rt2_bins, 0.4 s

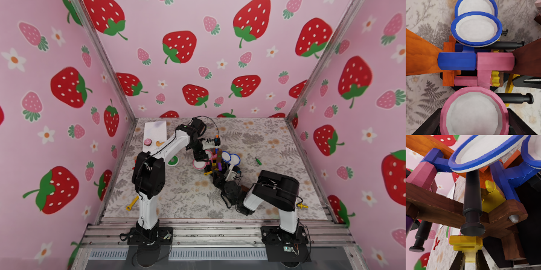R 287 -3 60, 87 44 -23, 5 -54 -84, 13. L 361 46 126, 4 -45 -89, -99 -11 1, 69. Camera -118 62 886, 63 0 -78, -1 -100 -1

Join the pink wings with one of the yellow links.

0 132 129 128 128 128 128 255 128 128 128 128 128 128 181
